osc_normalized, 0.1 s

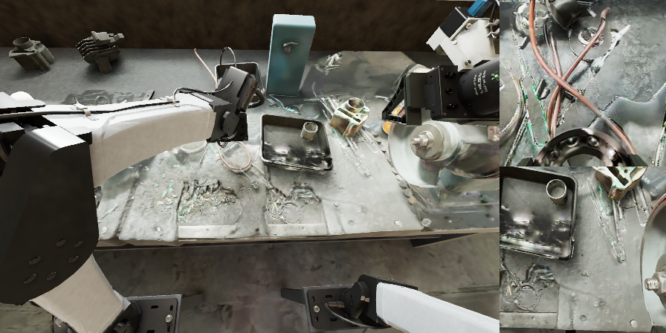R 279 -288 303, 46 1 -89, -1 -100 -1, 92. L 431 32 90, 59 1 -81, 4 -100 2, 59. Camera 51 4 538, 50 -5 -86, -5 -100 3

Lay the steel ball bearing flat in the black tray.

[0.000, 0.000, 0.000, 0.000, 0.000, 0.000, -1.00, 0.028, -0.082, 0.002, 0.006, 0.002, -0.002, 0.60]
